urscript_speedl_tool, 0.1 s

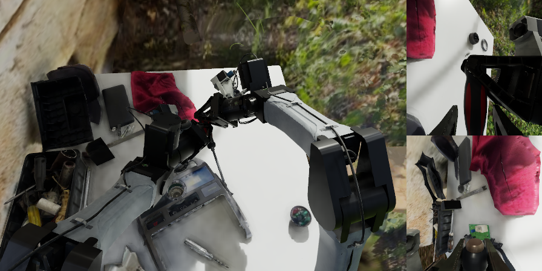R -7 600 398, -82 56 15, 58 80 17, 24. L 2 591 343, 53 50 69, 55 -82 17, 43. Camera 723, 0 87 49, 100 0 0

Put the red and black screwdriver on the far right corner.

speedl(in_tool([0.004, 0.005, 0.000, 0.00, 0.00, 0.00]), a=5) # right
rq_move(255) # right
speedl(in_tool([0.002, -0.004, -0.094, 0.00, 0.00, 0.00]), a=5) # left
rq_move(137) # left
